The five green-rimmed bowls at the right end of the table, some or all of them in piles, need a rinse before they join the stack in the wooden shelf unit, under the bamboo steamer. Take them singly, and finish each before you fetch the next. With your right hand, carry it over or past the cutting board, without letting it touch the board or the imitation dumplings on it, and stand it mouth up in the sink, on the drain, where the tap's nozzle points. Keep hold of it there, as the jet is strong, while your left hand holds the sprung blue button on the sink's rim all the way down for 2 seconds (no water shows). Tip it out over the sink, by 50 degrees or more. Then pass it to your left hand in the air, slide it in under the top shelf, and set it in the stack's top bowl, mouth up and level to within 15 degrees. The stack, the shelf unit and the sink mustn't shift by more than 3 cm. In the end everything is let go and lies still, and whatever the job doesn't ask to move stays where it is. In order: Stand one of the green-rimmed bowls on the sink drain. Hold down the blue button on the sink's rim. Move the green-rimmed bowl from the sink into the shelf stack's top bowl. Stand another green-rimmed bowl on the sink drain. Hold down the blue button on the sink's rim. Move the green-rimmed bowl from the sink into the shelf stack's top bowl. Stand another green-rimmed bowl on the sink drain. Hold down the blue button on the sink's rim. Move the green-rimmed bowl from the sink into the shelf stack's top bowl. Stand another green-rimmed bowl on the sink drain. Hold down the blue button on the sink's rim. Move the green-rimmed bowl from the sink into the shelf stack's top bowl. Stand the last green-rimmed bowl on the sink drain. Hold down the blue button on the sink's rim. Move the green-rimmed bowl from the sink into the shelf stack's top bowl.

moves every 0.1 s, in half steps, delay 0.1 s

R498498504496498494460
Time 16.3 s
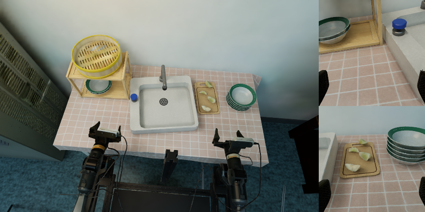C562 R582717328509527596600499491099 L439720337509538592598515484100

R497496510493494489460
R494492525486488473460
R493480539485482463460
R498478554484476449463
R503482564483474443479
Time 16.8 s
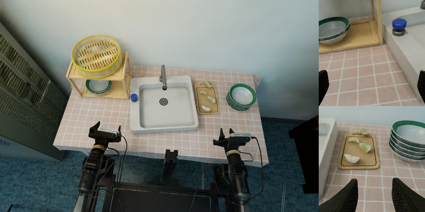C562 R582719331507538592599487498030 L439720337509538592598515484100

R518490571481474435494
R530496576482476431500
R546502577482478429500
R556508576484478427500
R566510575484480425500
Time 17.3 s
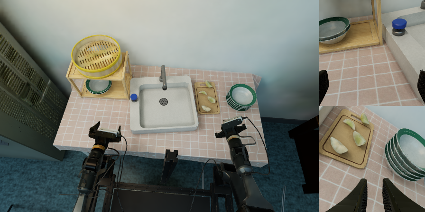C562 R588722344512551585580445522017 L439720337509538592598515484100

R574512574484482425500
R582512574484484427500
R586512573484486427500
R580510568487486433500
R577508560487488437500
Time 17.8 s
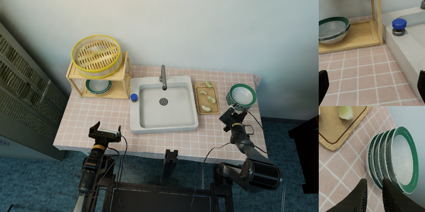C562 R602729357526555580542419542017 L439720337509538592598515484100

R562502547492492452500
R547500536493494464500
R530496524498498480500
R519494515501500488500
R513492509504502494500
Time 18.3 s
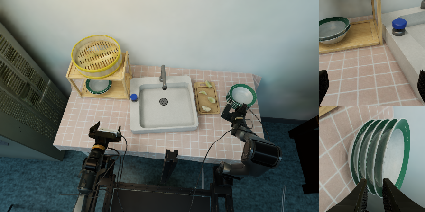C562 R610731363533553578520415549017 L439720337509538592598515484100

R511492507
R509492507
R509494507
R506494506
R504496504
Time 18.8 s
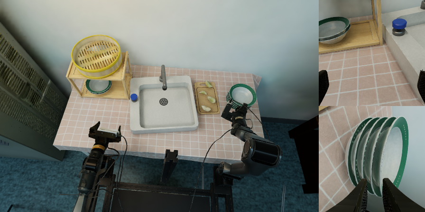C562 R611731364534552578520414548017 L439720337509538592598515484100

R502496502
hold
hold
hold
hold
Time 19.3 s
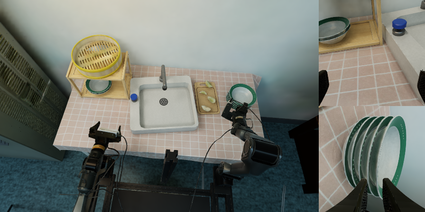C562 R611730364535551579519414547017 L439720337509538592598515484100

R508500505
R517500511
R517504515
R509508517
R503508514
R501506512
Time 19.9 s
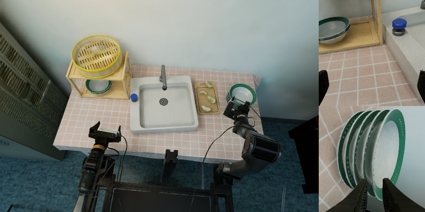C562 R614730367536551578520414547017 L439720337509538592598515484100

R501504510
R499502508
R498500506
hold
hold
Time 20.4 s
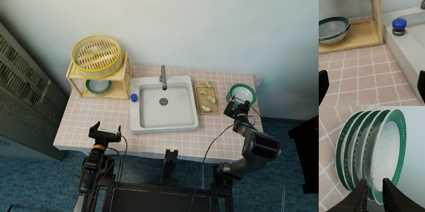C562 R615731368536551578520414547017 L439720337509538592598515484100

hold
hold
hold
hold
hold
R498502504500498500500
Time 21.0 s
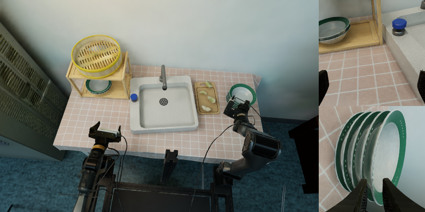C562 R615731368535551579520414547017 L439720337509538592598515484100

R499502508
R501502510
R503500512
R503500510
R503500508
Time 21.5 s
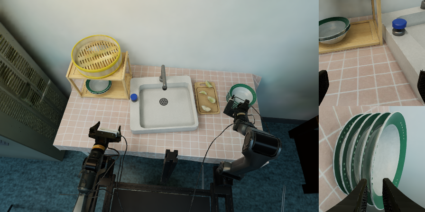C562 R615731370534551579520414547017 L439720337509538592598515484100

R500502504
R500502504
R502504506
R503504508498500500500
R502504506
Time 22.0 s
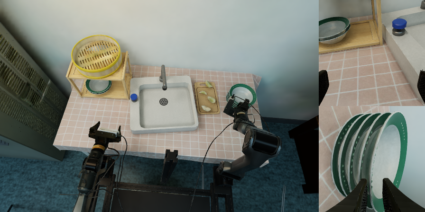C562 R615732371534551579520414548017 L439720337509538592598515484100

R502502504
R500504500498500500483
R498508496498500502483
R500506498498500500494
R500504498498500500494
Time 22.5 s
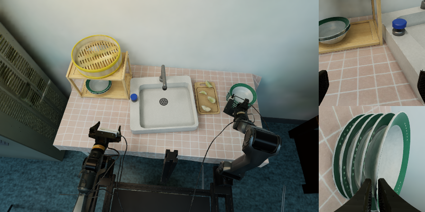C562 R615733371534552578520415548007 L439720337509538592598515484100

R500502498498500500494
hold
hold
hold
hold
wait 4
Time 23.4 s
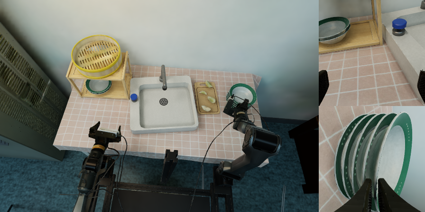C562 R615733371534553578520415549007 L439720337509538592598515484100

hold
R500476498502498500494 L504496504496504506460
R502452498 L506494506495506510460
R496432500504494498494 L515484517490514523460
R490418505506492496494 L524474526486522531460
R455428510506480496494 L531466542485530539460
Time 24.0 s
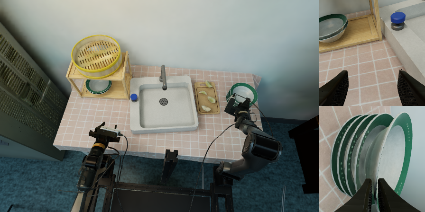C562 R614727370532554578520416550007 L440720338510546588594524477038

R419442512506470496494 L536464551483534543463
R373464516504458498494 L539468561482540546479
R343480518504450498494 L539472567482542548500
R329494516504446500494 L542478573482546548500
R324506510504446502494 L544484575480548546500
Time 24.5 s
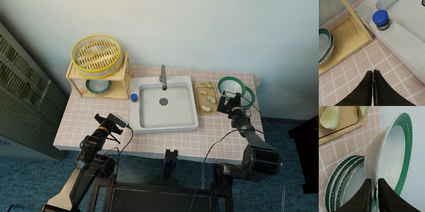C562 R591720373510554584504416553007 L448714349515562577572547449000

R324512506504448502494 L542490575479548544500
R324514508504448502494 L542496575477548544500
R326520508504450502494 L542500575477548544500
R328520508506452504494 L542502575477548544500
R328518510508454505494 L540506575478550546500
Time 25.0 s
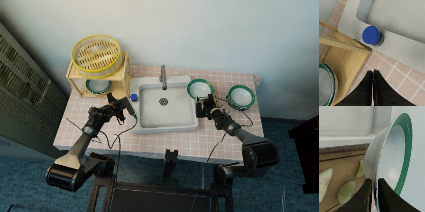C562 R559726373482556580485417554007 L456712364517576563539553425000

R326520510510456505494 L538508575480552546500
R332528505508458505494 L536514571479550544500
R338536503508460505494 L533518566481550542500
R374540502508470505494 L526526552483542535500
R402542502509478507494 L521530542486534531500
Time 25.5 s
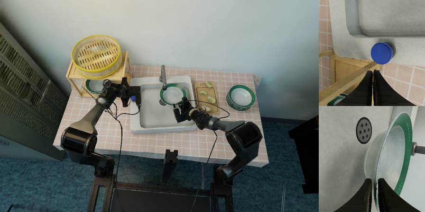C562 R524738372457557570468418547007 L464715380512588546492547412000

R442538503509488507494 L514544527490524521500
R468536505509494507494 L509556515491516515500
R482524505509498507494 L503558508495508508500
R486516505509498507494 L504554506498504504500
R490508501506498506494 L502538502
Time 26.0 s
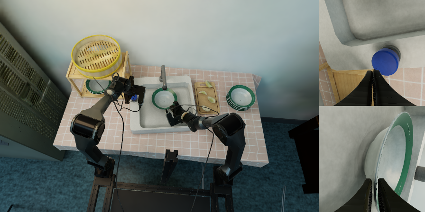C562 R518746373453554570468416544007 L465724384508591540479541411000

R492504499 L502522502
R494504494 L502512500
R496504494 L502508500
R496504494 L502508500
R495504492 L502508500
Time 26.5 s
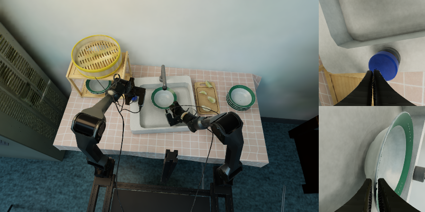C562 R518746373452553571469415542007 L466725384508591541479541411000

R495504492 L502508500
R497502492 L500506500
R498502494
R500502496
R500502496
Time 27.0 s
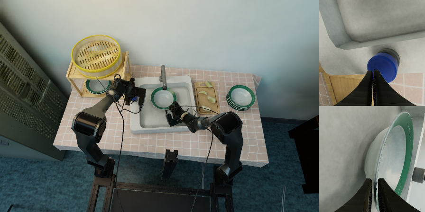C562 R517747373452552571469414542007 L466727384507591540478541411000

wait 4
L496514494
L493528491
L493534493
L496532498
L498530498
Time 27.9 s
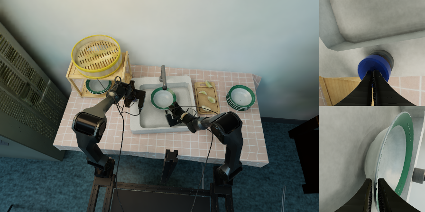C562 R517747373451552570469414541007 L465731383508591541478541412000

L498534494
L493548487
L493556483
L490562479492500503500
L490572475490500503500
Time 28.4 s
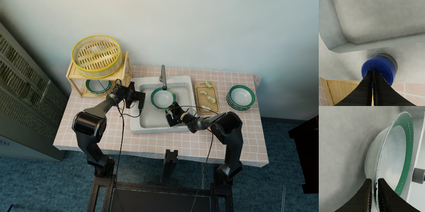C562 R517747373451552570469414541007 L466733384510588547479548415000

L487578467486500505500
L485582463483500507500
L483578457479500508500
L482576453475498508500
L482574449473498508500
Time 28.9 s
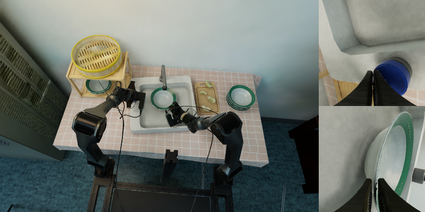C562 R517747373451552570469414542007 L467733388512583554480556419000

L480574447471498510500
L480574447471498510500
L480574447471498510500
L482574447471498508500
L482576447471498508500
L480576447471498510500
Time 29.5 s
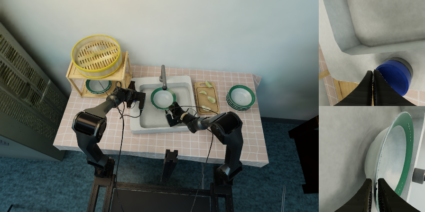C562 R517747373451552570469414542007 L467733388512583554480556420000

L480574447471498510500
L480574447471498510500
L480574447471498508500
L480574447469498509500
L480576447469498511500
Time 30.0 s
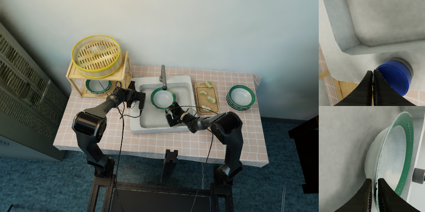C562 R517747373451552570469414542007 L467733388512583555479556420000

L480576447471498508500
L480574447471496508500
L480574447471498508500
L480574447469496509500
L480574447469498509500
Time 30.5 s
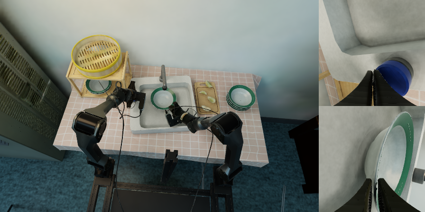C562 R517747373451552570469414542007 L467733388512583555479556420000

L480574447469496509500
L480574447471496508500
L480572447471496508500
L480574447469496509500
L480574447469496509500
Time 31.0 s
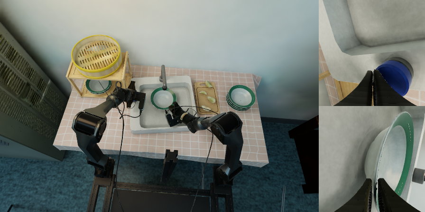C562 R517747373451552570469415542007 L467733388512583555479556420000

L480574447469496509500
L480572447471496508500
L487528467471496508500
L493484487471496508500
L490466479469496509500
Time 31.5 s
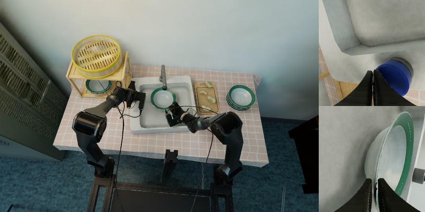C562 R517747373451552570469415542007 L467732388511585551478552417000

L490444475474496506500
R500480500 L501438466488502503500
R502458500 L516422469502508496500
R503434490496500502494 L536428453517516491526
R503412484498500506494 L555442433523526488526
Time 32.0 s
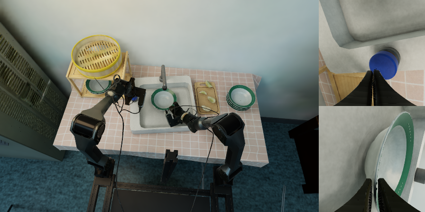C562 R518746371453556568467417545007 L467723383509590543475544414004

R503404460497502514494 L579464403533538481518
R505408439496504520494 L593478388542546477500
R509420415486510531494 L601488380548550470500
R512430405479516540494 L599492378547552466500
R508440419472526550494 L586492391543550466500
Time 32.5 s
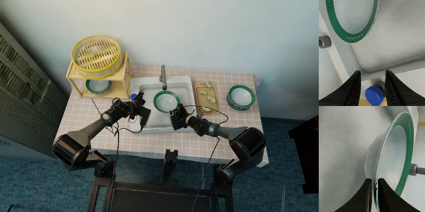C562 R522732355450559563478421557007 L484719358538573557459569440026

R505448439466534557494 L574490402540546469500
R499456464461542565494 L556488427532534473500
R496460480457550570494 L542486447524526478500
R492464495457552570494 L524484474515514485500
R488466505457552570494 L511484489507506489500
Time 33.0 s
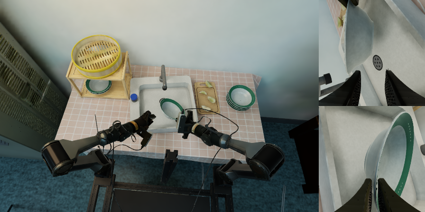C562 R523728344447560560525443578007 L495720343562554557458584466026

R487468511461550565494 L504484498504502494500
R487468513465546561494 L502488500
R487468513476536548494 L502490502
R487468513483528539494 L502490502
R489468515494516527494 L500490502
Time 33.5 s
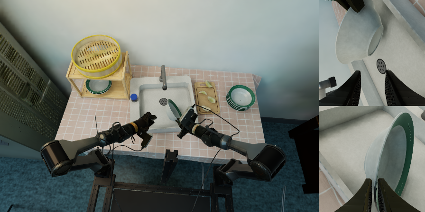C562 R523727344447560560563480575007 L495719342563552557459585467026

R489468515503508518494 L500492502
R489468515518492501494 L500496502
R487468513531480486494
R489468515546464468494
R489470515557454457494
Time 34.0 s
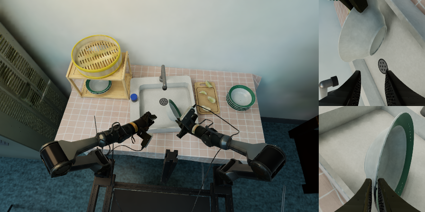C562 R523727343447560560557473577007 L495719342564552557460586468026

R489470515564446449494
R489470515570440442494
R489468517571438440494
R489468517571436438494
R489468517568442444494
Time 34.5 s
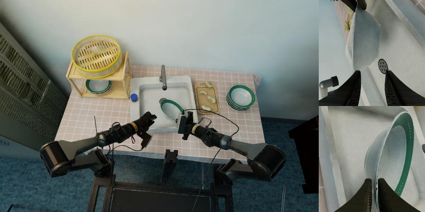C562 R524728343447560560503431572007 L495719342564552557460586468026

R489468517562448451494
R489468517553458462494
R489466517544466472494
R489466517531480487494
R487466517520490498494
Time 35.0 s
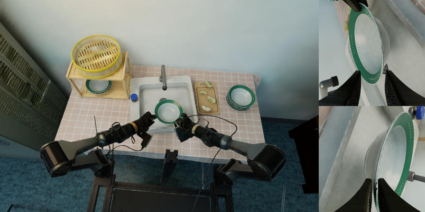C562 R525729343447560559461420546007 L495719342564552557460586468026

R489466517516496505494
R489468517513498507494
R489466517513500507494
R489466517513500509494
R489470517511500509494
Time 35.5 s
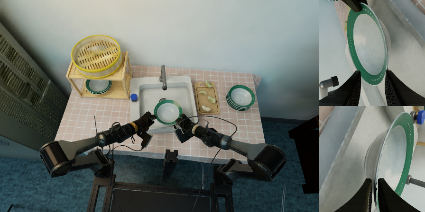C562 R525728343446560560458420543007 L495719342564552557460586468026

R489474515509502507494
R493482511504502506494
R496488506
R498496502
hold
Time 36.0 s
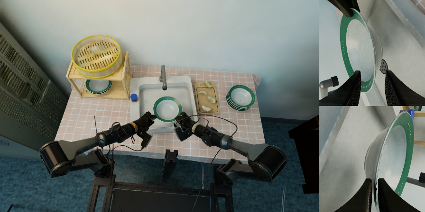C562 R523725345445555562462417540007 L495719342564552557460586468026

hold
hold
L507508511502498500500
L512516523
L518520527
